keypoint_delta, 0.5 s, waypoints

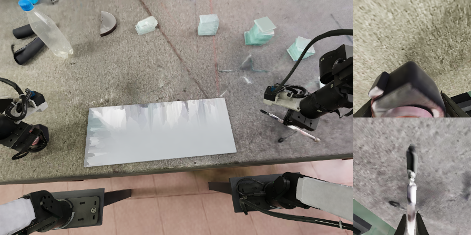R 356 478 176, 0 100 0, 53 0 85, 10. L -404 484 116, 2 100 -3, 93 -3 -37, 72. Camera 541, 3 93 36, 100 -3 0

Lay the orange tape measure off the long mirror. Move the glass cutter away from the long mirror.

R532522499507500507496500492 L491526499477501507517498496
